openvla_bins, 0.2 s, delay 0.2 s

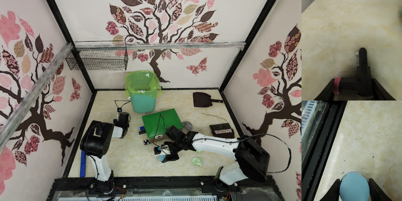R 68 331 790, -57 67 48, -27 -71 66, 47. L -226 149 1015, -29 -16 94, 95 -12 27, 56. Camera 889, -1 -64 -76

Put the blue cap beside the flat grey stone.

143 124 125 131 135 121 2 128 128 128 128 128 128 43
